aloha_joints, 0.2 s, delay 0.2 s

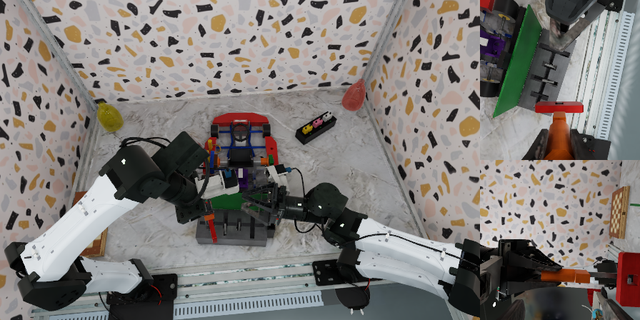R joints 53 46 23 26 -24 90, 132 -12 268, 22 97 4, 3 3 -100, 66. L joints -54 76 94 -88 12 22, 117 80 285, 4 -40 -91, -98 -19 3, 19. Camera -157 17 910, 54 -3 -84, -8 -100 -2
[-0.942, 1.322, 1.640, -1.532, 0.203, 0.385, 0.20, 0.921, 0.805, 0.398, 0.448, -0.423, 1.578, 0.72]

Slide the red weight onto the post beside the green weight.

[-0.938, 1.299, 1.654, -1.530, 0.176, 0.363, 0.06, 1.187, 0.984, 0.259, 0.734, -0.153, 1.582, 0.72]
